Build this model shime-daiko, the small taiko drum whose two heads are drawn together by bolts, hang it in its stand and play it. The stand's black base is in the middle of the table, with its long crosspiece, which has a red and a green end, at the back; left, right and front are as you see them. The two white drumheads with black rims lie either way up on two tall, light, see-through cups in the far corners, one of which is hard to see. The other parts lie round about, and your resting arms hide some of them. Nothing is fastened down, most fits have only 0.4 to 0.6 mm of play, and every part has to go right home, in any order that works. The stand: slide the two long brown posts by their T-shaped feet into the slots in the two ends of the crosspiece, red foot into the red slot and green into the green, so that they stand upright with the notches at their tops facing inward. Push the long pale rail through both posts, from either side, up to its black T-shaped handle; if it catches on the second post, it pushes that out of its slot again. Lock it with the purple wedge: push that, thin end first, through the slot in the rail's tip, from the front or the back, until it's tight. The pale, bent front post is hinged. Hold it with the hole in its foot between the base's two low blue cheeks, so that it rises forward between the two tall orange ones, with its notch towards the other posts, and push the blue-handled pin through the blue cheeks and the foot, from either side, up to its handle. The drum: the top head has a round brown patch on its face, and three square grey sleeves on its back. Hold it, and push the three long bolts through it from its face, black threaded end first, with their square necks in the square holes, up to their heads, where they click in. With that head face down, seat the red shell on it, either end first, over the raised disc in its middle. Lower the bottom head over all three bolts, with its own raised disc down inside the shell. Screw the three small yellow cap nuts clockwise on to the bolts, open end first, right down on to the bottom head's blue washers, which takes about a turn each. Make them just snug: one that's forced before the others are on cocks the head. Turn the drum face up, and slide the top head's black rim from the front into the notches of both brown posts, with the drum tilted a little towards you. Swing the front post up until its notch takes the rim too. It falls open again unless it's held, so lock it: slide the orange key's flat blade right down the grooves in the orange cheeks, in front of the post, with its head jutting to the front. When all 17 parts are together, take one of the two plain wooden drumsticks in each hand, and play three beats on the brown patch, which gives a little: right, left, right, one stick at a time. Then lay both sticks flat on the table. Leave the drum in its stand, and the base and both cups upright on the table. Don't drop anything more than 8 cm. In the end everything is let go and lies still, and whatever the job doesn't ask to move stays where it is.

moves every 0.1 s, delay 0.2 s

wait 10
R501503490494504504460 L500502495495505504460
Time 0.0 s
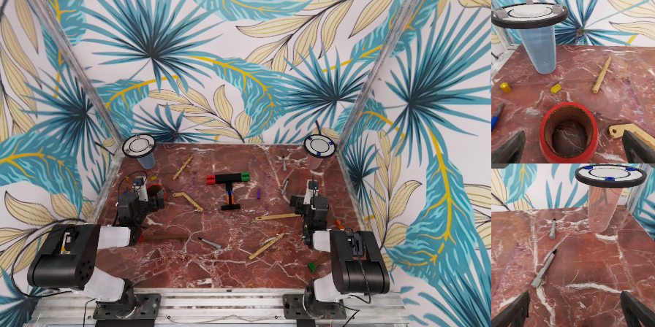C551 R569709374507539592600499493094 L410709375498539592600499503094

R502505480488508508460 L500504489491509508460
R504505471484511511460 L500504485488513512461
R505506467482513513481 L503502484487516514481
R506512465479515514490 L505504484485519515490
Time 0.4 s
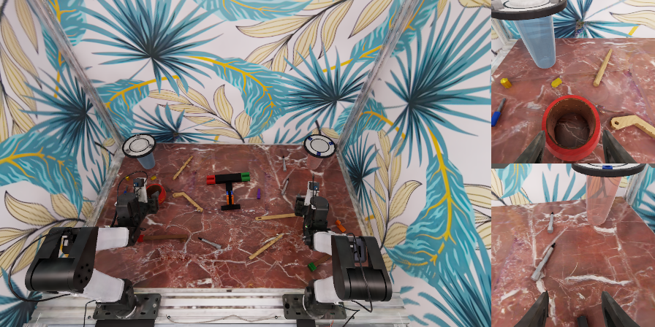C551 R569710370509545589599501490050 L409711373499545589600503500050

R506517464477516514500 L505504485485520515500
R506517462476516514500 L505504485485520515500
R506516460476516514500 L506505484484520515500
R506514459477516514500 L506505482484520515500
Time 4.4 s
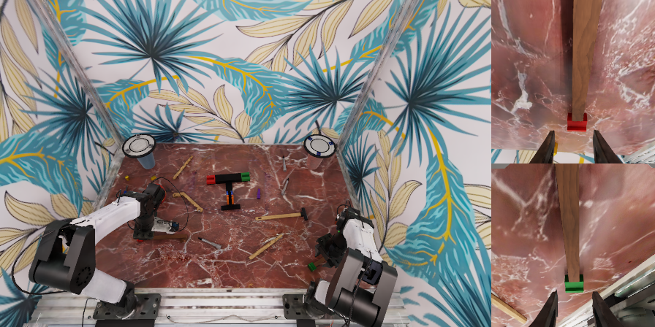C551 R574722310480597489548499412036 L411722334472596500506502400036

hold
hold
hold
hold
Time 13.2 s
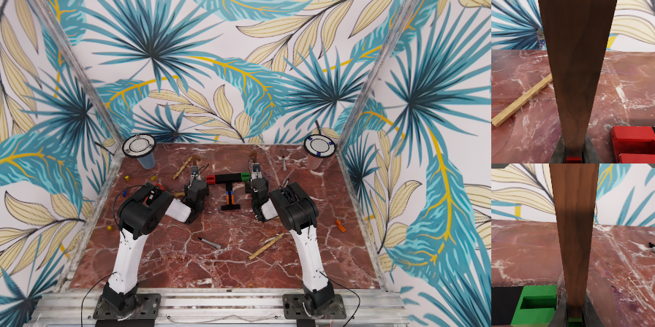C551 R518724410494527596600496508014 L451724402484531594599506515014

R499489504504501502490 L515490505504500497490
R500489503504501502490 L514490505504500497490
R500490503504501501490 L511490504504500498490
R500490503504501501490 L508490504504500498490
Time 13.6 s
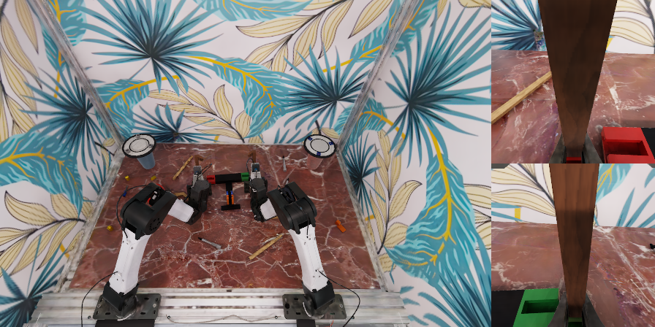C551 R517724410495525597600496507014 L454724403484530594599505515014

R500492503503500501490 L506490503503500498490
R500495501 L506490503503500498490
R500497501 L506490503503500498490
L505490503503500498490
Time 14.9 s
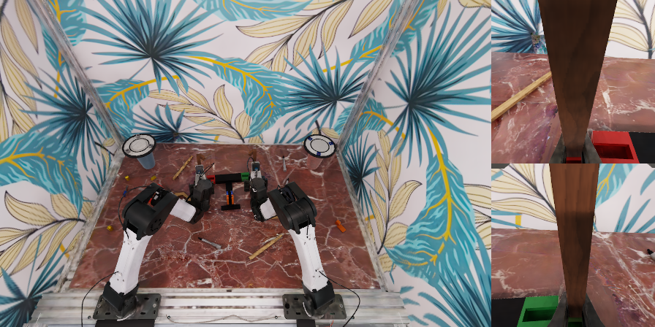C551 R517722411495522597600496506014 L456723404484529594599503516014

hold
hold
hold
hold
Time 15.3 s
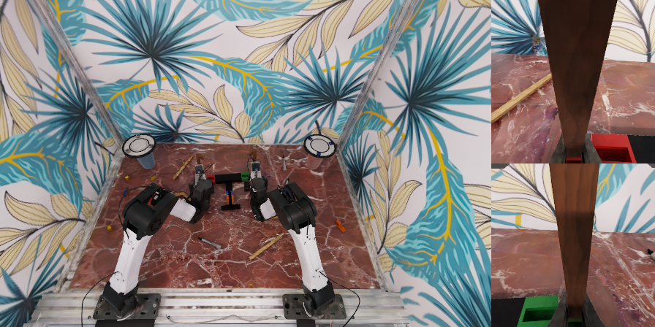C551 R517722411495522597600496506014 L457722404484528595599502516014

R499499500 L502500500500501500490
R499499501500498501490 L504499499500502500490
R498499501 L505499500500503499490
R496499500500497502490 L506499500500503499490
R496499500500497502490 L507500500500504499490
R496498500500497502490 L508500501500505498490
R496498500500497502490 L509500501499506498490
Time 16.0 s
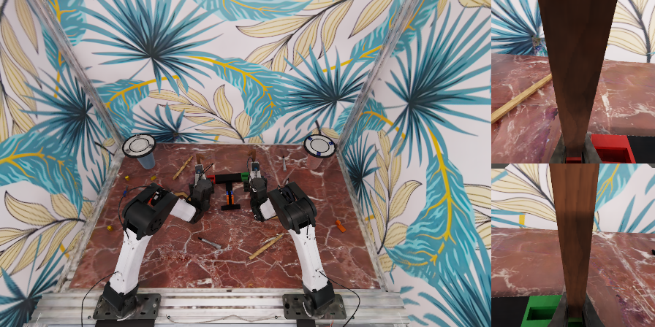C551 R516722411492522597600497509014 L457722404484527595599502516014

R495498500500497502490 L510500501499506498490
R494498499500497502490 L510500501499506498490
R492498499500496503490 L510500501499506498490
R491498499500496503490 L511500501500506497490
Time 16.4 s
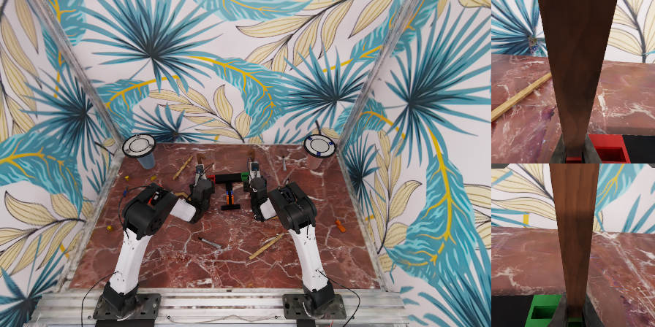C551 R515722411490522597599498511014 L458722404487527595599501514014

R491498499500495503490 L511499501500506497490
R491498498500496503490 L509499501500506497490
R491498498500496503490 L509499501500505498490
R491498498500496503490 L508499500500505498490
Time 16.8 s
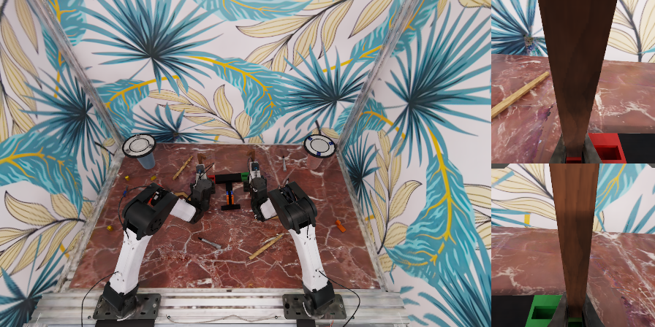C551 R515722411489522597599498512014 L459722404489528595599500512014

R491498498500496503490 L508499501500505498490
R491498498500496503490 L508499501500505498490
R491498498500496503490 L508499501500505498490
R492499498500496503490 L508499501500505498490
R492499498500497502490 L508499500500505498490
R496499499 L508499500500504498490
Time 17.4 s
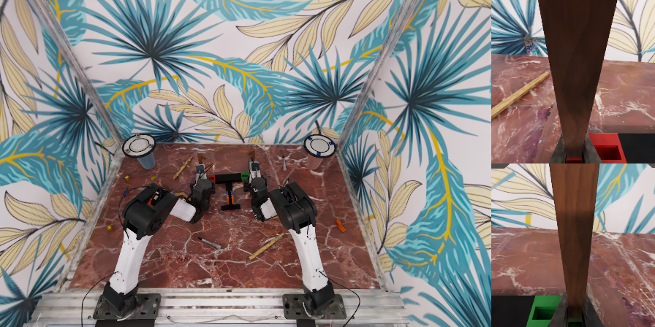C551 R514722411487522597599499514014 L459722404489528595599500511014

R498499499 L508499500500504498490
R498499499 L507499500500504498490
R498499499 L507499500500504498490
R499499499 L508499500500504498490
L507499500500503498490
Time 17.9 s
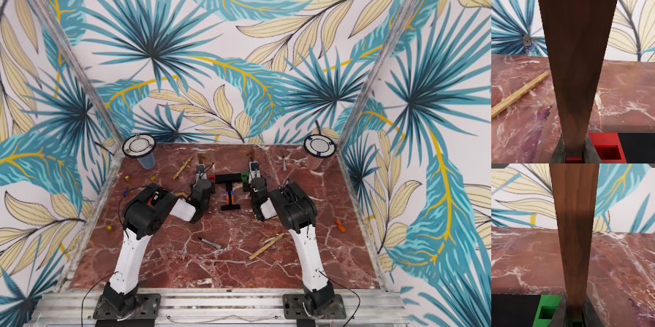C551 R513722411485522596599501515014 L459722404490528595599500511014

L507499500500503498490
R501500500500500500527 L507499498500503498490
R501500500500500500527 L507499497500502499490
R502500500500500500521 L506500496500501499490
R508501502 L505501496500500500490
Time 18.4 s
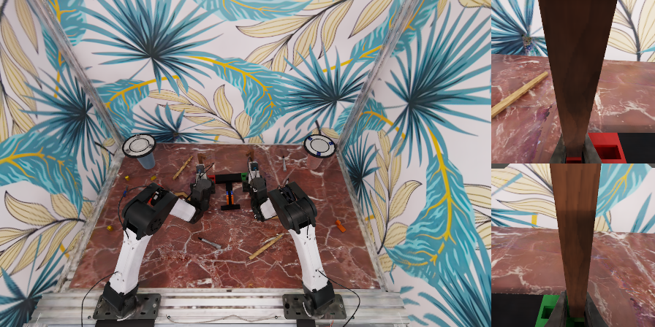C551 R512722411484522596599501517028 L459722404490528595599500510014

R512501504497504505500 L505499495500499500490
R512501503494505510500 L505498494501498501490
R512501503492505514500 L504496495502498501490
R511500503491505516500 L501494496502497501490
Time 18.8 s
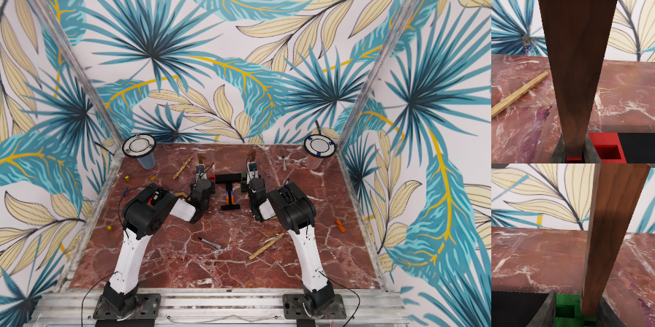C551 R511722410482522596598504517039 L459722404490528596599500510014

R509499503493504512500 L500495498502498500490
R507501502494503508500 L499496500
R504507501496502503500 L499497500501499500490
R502510500497501501500 L499499500500499499490
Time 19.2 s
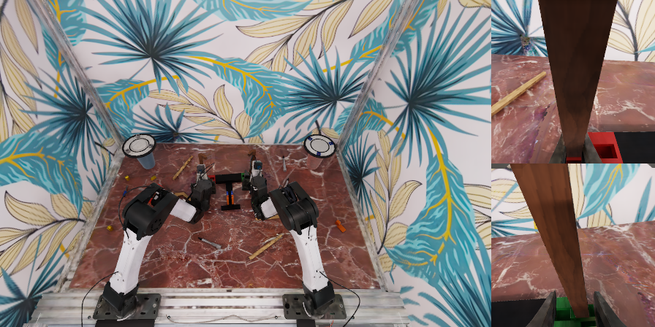C551 R512721411483524595597518513039 L460722404491528596600500510014

R501513500 L502498499500500499490
R502517501 L504498497
R503517501 L502498497
R503517501497501499500 L502498497
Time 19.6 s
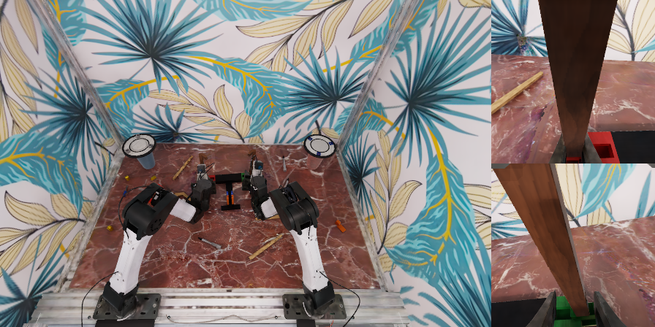C551 R512721411483525595597521512039 L461722404493528596600499508014

R503515501497501499500 L502498497
R504513501 L502498497
R500513501 L502498497
R496513500 L501498497
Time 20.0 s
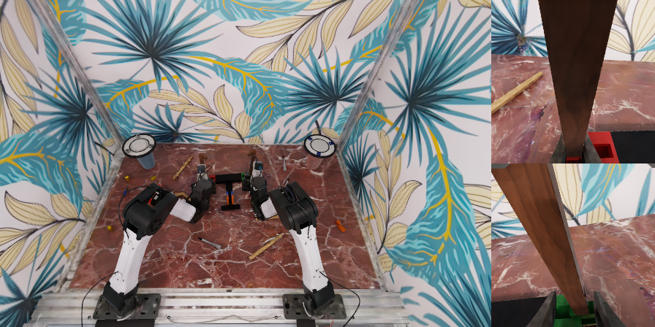C551 R512723411483525595597521512039 L461722404493528596600499508014

R492512499 L502498498
R489511498 L502498498
R489512498498501498500 L501498499
R491514498497502498500
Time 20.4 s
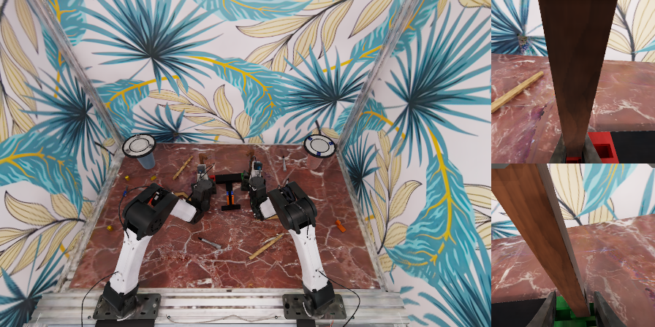C551 R510723411482525595597522513039 L461722404492528596600499509014

R498515498496503497500
R502515498496503497500
R507512499496503497500
R511509501496503497500
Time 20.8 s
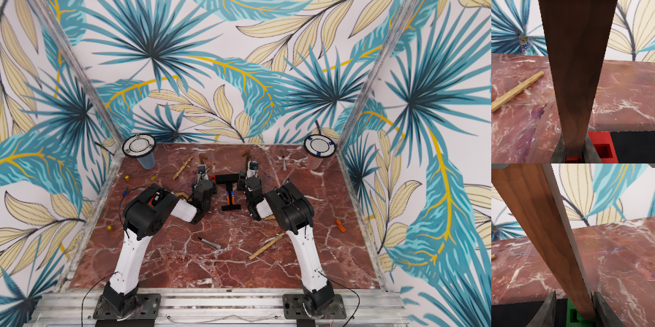C551 R506722411480523595596523514039 L461722404491528596600499509014

R513505501496503497500
R513502500496503497500
R512503500496502497500
R511503500496502497500
R504502498497502497500
R499501497497502497500
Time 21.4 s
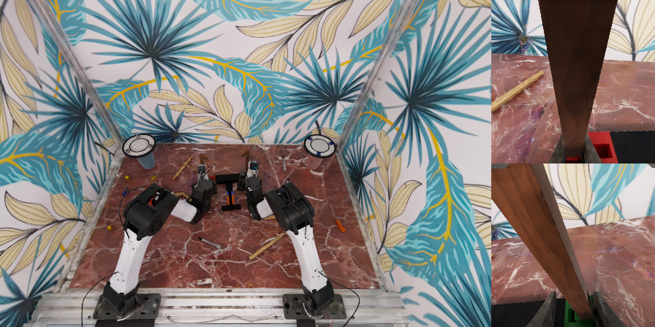C551 R507722411481524595597522513039 L461722404491528596600499509014

R498501497497501498500
R497501497497502498500
R495501497497501498500
R494501497497501498500
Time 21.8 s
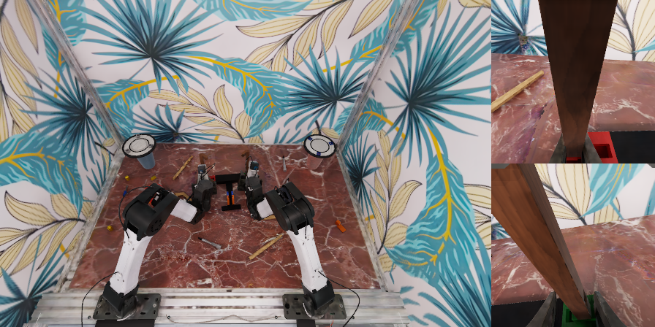C551 R507722411482525595597522513039 L461722404491528596600499509014

R493501498497501498500
R494501499497502498500
R496501499498502498500
R499502499498502498500
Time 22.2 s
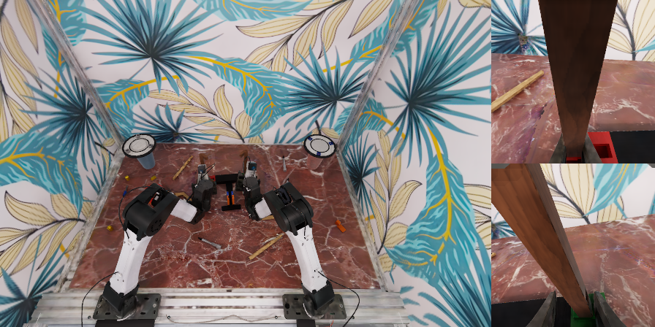C551 R505722410481525595597522513039 L461722404491528595600499509014

R500502499498502498500
R500502499498501498500
R500502499498501498500
R500502499
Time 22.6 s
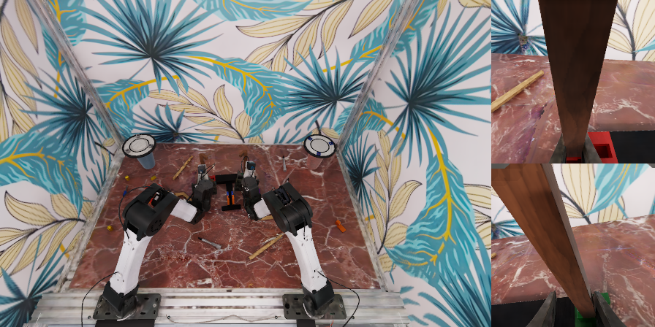C551 R504722410482525595597522512039 L461722404491528595600499509014

hold
R500502499
hold
R500502499
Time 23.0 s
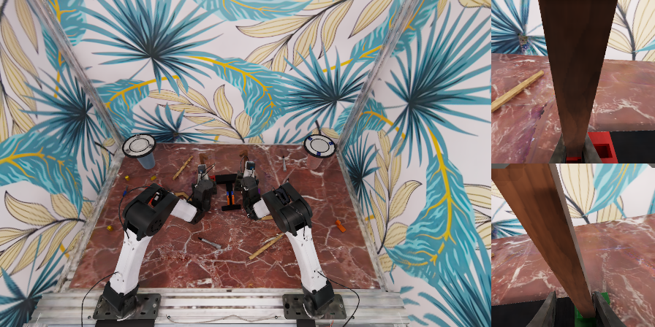C551 R504722410483526595597521511039 L461722404491528595600499509014

hold
hold
hold
R506498499 L500499500501500500526
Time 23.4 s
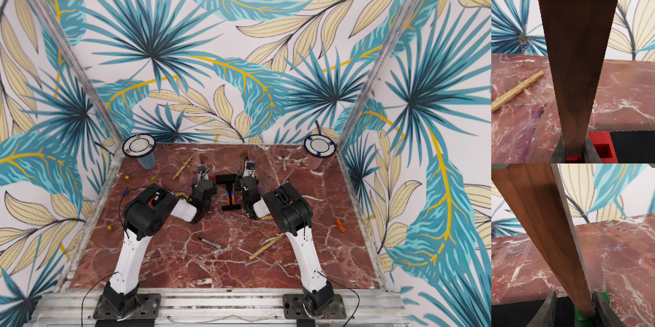C551 R504722410483527595597521511039 L461722404491528595600499509014

R512495500 L500500500500500500526
R512495500 L500500500500500500521
R509495500 L495508500
R508490491 L490514501498497496500
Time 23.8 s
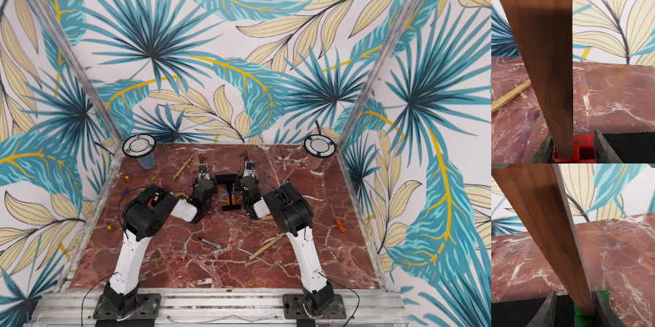C551 R504722409483528594597520511039 L463719404494526596600497507038

R508485479 L488514502498497490500
R508481471 L489514502499497485500
R507476471504500502500 L487514503500497483500
R502478483505500503500 L488515501499497487500
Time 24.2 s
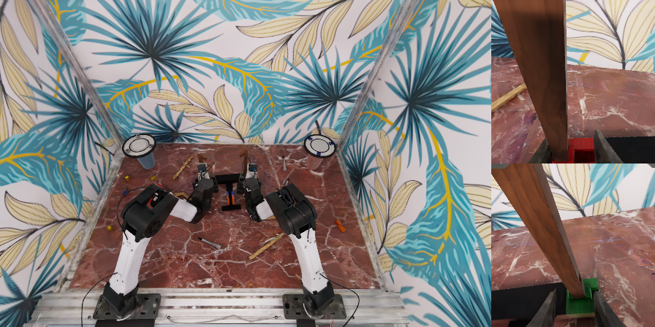C551 R507723405483532593598519511039 L464718404495525597599491507038

R502482494506501503500 L491516499498498493500
R502487502506502503500 L495522497497499497500
R503491502505502502500 L496528497496499500500
R503492502504503502500 L496533496496499501500
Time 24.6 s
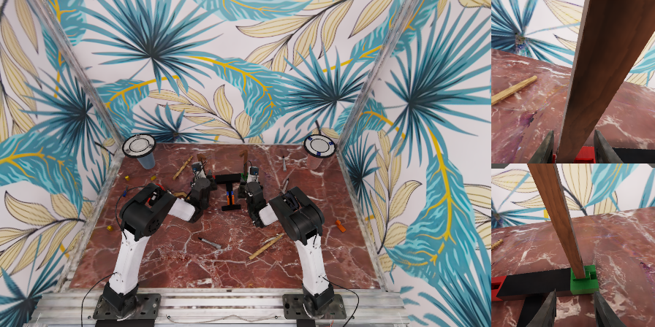C551 R508719398481531593597519513039 L462717405497523597597477509038

R503492502504502502500 L497538496495499502500
R502493502503502502500 L496535497495499502500
R501495501503501501500 L495528497496499502500
R501497501 L495521498497499502500
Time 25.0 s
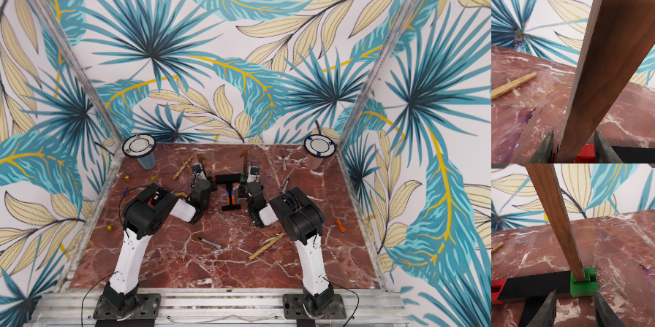C551 R508718399482529594597520513039 L462720405497523597597476509038

L496520498497499502500
L499521498496499502500
R500503500 L502522498495499503500
R500503500 L506519499496499503500
